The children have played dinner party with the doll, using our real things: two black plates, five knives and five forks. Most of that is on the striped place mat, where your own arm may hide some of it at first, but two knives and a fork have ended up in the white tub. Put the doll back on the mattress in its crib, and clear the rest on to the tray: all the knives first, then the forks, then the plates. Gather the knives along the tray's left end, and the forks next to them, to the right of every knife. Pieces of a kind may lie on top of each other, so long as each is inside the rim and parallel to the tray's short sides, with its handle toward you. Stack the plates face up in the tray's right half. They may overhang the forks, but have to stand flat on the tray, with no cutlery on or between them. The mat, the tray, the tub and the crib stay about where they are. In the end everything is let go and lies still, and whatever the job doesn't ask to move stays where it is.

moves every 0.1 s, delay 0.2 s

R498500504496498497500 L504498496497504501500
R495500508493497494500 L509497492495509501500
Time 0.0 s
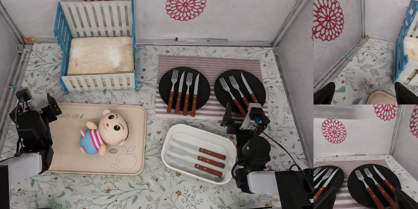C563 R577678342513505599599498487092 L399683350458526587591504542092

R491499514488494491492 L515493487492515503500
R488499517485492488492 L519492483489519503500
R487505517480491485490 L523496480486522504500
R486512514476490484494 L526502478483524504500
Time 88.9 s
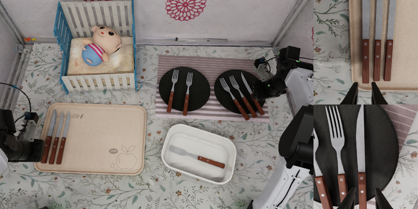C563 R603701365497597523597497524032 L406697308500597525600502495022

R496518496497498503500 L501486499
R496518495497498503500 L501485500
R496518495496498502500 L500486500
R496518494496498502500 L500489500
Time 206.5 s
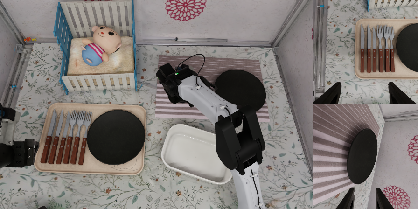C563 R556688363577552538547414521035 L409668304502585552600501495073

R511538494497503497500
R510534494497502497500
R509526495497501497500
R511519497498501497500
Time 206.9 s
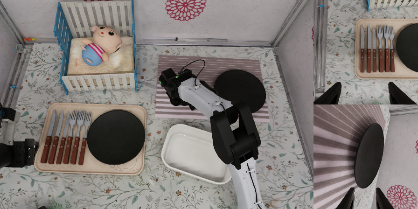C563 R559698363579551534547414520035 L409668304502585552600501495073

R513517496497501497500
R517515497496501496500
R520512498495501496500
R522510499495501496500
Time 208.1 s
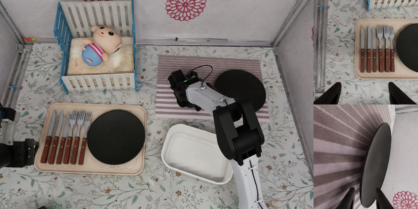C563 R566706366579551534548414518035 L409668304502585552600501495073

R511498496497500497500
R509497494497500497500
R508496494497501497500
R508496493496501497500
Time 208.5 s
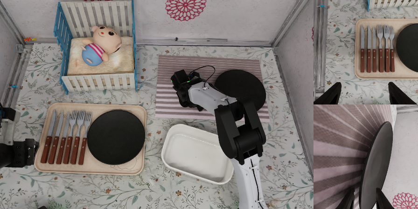C563 R568707367579551534547414519035 L409668304502585552600501495073

R508495493496501498500
R507495493496501498500
R507495494497501498500
R505495495
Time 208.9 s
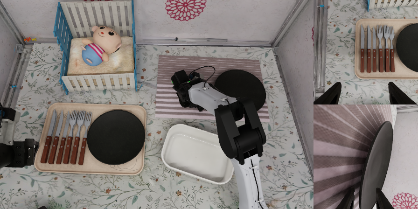C563 R568707367579551534547414519035 L409668304502585552600501495073

R503496497
R501496498
R500497499
R500497500
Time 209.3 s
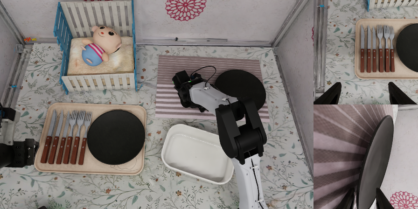C563 R570707365580550532546414521035 L409668304502585552600501495073

R500498501
hold
hold
hold
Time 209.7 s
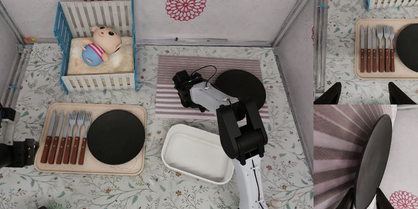C563 R570706365580550532546414521035 L409668304502585552600501495073

R500501500500500500465
R500501501500500500465
R500500501500500500485
R498505500499500502495
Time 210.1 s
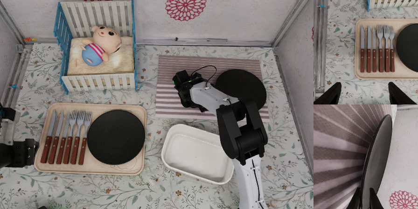C563 R570705365581549532545413521010 L409668304502585552600501495073

R497507499499500503500
R497507499499500503500
R497491500499499501496
R497476500500498500496
R497453500501497497496
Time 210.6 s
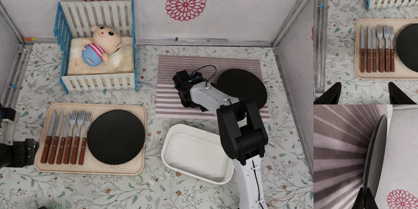C563 R571704365582547533543412520005 L409668304502585552600501495073

R498433500503497495496
R494418496504494492496
R490408492507491488496
R491427493506492488496
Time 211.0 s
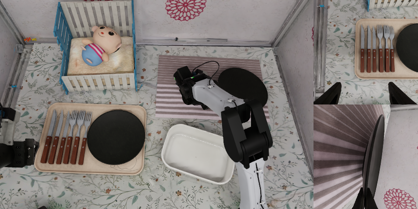C563 R571699365581550532545413522004 L409668304502585552600501495073

R486443486506491488496
R484459480504490487496
R480465473503488487496
R483465480505490489496
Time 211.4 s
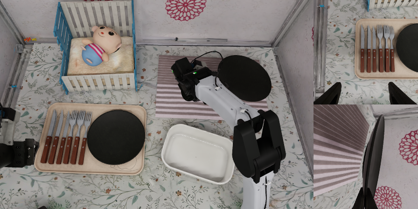C563 R565679362577548542542412522004 L409668304502585552600501495073

R481464481508490490496
R481467480509489491496
R478470474508488491496
R480472480508490492496
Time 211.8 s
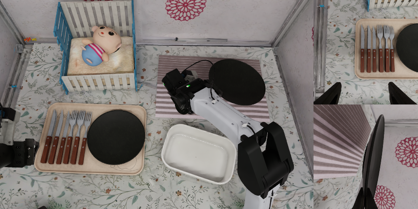C563 R558676353573547550537412530004 L409668304502585552600501495073

R478470482510490493496
R479472479510490493496
R477473473509488493496
R481473479510490494496
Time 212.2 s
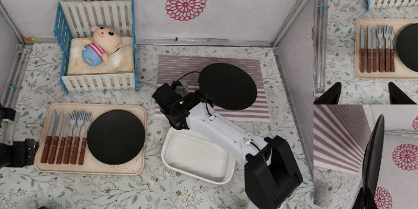C563 R549673345566547559532412534004 L409668304502585552600501495073

R481473480510490494496
R480475479510490494496
R476476475509488494496
R480476480510491495496
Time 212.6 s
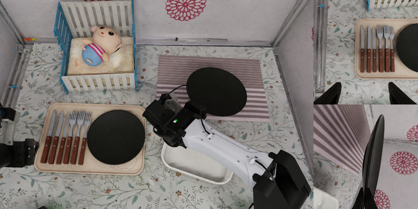C563 R540671336557547568527412538004 L409668304502585552600501495073

R480476481511490496496
R478478481511489496496
R474478478510487496496
R478478485511490497496
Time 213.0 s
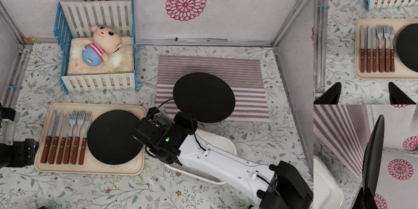C563 R532670329548547575522412541004 L409668304502585552600501495073

R478479487511489497496
R475481487510488497496
R471481486510486497496
R462482485511483499496
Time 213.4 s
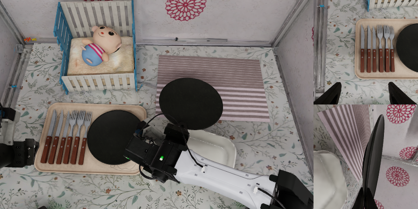C563 R522669321536546581515411544004 L409668304502585552600501495073

R460484487511482500496
R465484491510484500496
R461485493510483501496
R457487494509482502496
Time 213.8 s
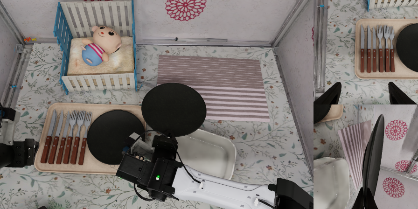C563 R511670315520545587505411545004 L409668304502585552600501495073

R461488495508484503496
R457489494508483504496
R454489494508482505496
R457488495508484505496
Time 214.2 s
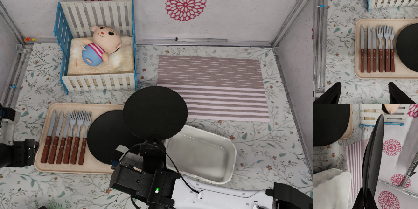C563 R500671312504544590495411544004 L409668304502585552600501495073

R454488494507483506496
R450490494507482506496
R455493495506484505496
R457502494505485505496
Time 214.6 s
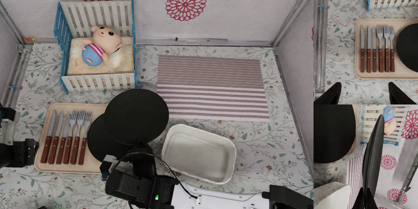C563 R489672309487543589488410542004 L409668304502585552600501495073

R459508494505485505496
R469519496505490505496
R477527498505494506496
R484528500505498507496
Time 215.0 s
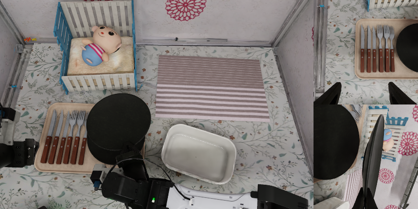C563 R479677307472544586480410539004 L409668304502585552600501495073

R487524502505500508496
R486508502505501510496
R486503502506502511496
R487501503506502511496
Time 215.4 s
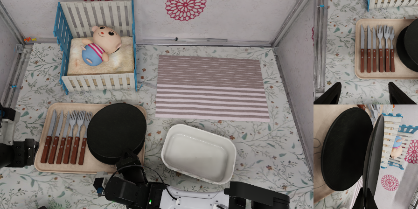C563 R477691306470546584475412539004 L409668304502585552600501495073

R489503502506502510496
R492505502505502508496
R492502502505502508496
R492499502505502508496
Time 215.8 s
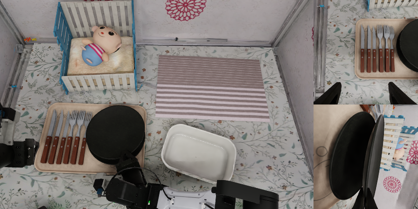C563 R476696307468544584477411538004 L409668304502585552600501495073

R492498502505502508496
R492498502505502507496
R492499502505502507496
R493500501505502506496
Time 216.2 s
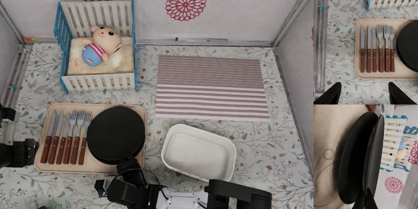C563 R476699307468544584478410538004 L409668304502585552600501495073

R494499501505502506496
R495498501504502505496
R496497501504502504496
R496497501504502504496
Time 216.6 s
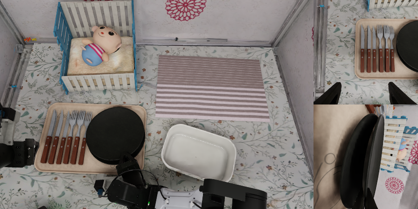C563 R475700307467542584480410538004 L409668304502585552600501495073

R496497501504502504496
R496496501504502504496
R497496501503502503496
R498495501503502503496
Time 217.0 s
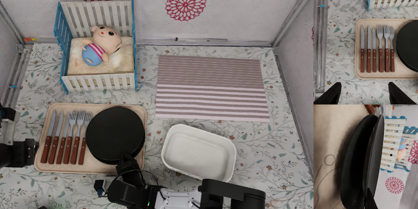C563 R475701307467541585481409537004 L409668304502585552600501495073

R499495501502502502496
R499495501502502502496
R500495502
R500495502
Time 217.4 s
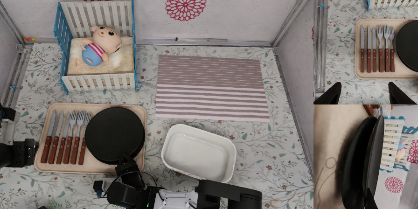C563 R474701307466540585482408536004 L409668304502585552600501495073

R499497501
R499498501
R499498500
R498498500
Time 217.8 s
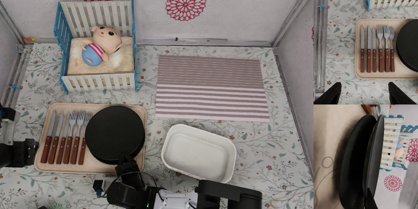C563 R474700307467538586483408535004 L409668304502585552600501495073

R498498500
R498498500
R498498500
R499499500
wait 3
R500500500500500500539
R500500500500500500539
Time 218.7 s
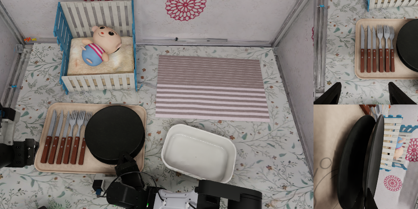C563 R474700307467538587484408534004 L409668304502585552600501495073

R500501499499499500526
R501503499
R501504499
R501503499
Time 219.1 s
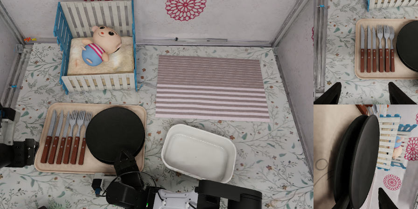C563 R474699307468537587485407534042 L409668304502585552600501495073

R503503493
R505503487
R508502481
R511501478
R514492478
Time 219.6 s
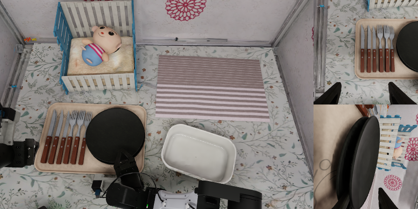C563 R474700306467537587485407534042 L409668304502585552600501495073

R516487479
R516473484500502497517
R516462488500502496517
R515458493501503495519
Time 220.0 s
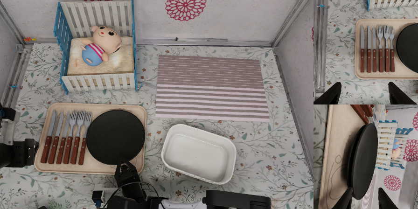C563 R475696298464537586487407535046 L409668304502585552600501495073

R512458494501502496510
R510469495501502495511
R511480496500501493506
R510492498500501493500
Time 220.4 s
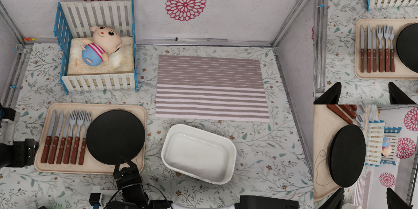C563 R476681295464536586489407534069 L409668304502585552600501495073

R509498498500501494500
R507500499500501495500
R505499499500501496500
R504497500
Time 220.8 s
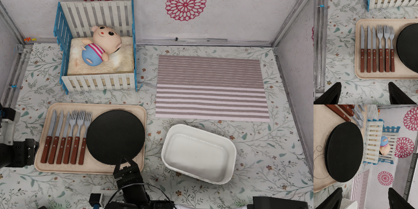C563 R478678294465537586486407535073 L409668304502585552600501495073

R503497500
R503497499
R502497499
R501497500
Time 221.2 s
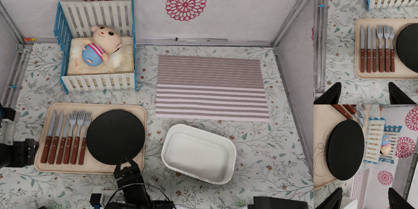C563 R478678294467539586484408535073 L409668304502585552600501495073

R500498500
hold
hold
hold
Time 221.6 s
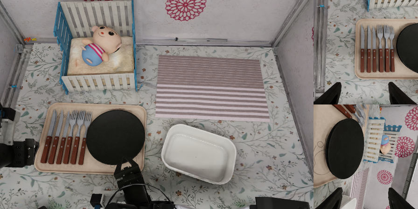C563 R479677294467538586484408535073 L409668304502585552600501495073

hold
hold
hold
hold
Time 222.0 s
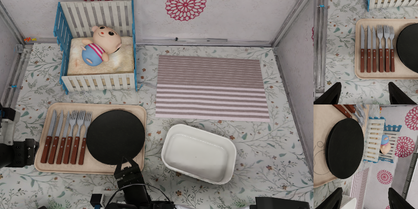C563 R479677294467538586484408535073 L409668304502585552600501495073

hold
hold
hold
hold
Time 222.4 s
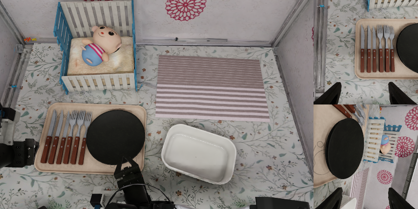C563 R479677294467538586484408535073 L409668304502585552600501495073

hold
hold
hold
hold
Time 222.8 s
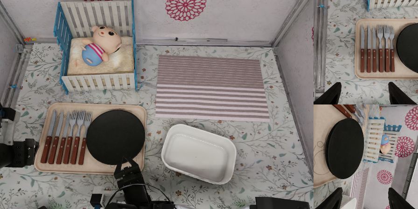C563 R479677294467538586484408535073 L409668304502585552600501495073

done
